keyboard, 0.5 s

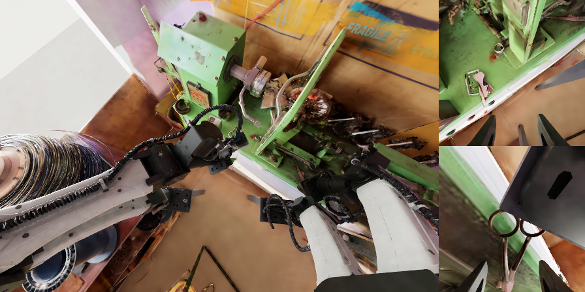R 294 555 11, -6 100 3, -92 -5 -40, 56. L 13 463 113, 61 76 24, 36 1 -93, 45. Camera 666, -5 96 29, 100 5 0

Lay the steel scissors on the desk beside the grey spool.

R> d1 r2 w1 x15
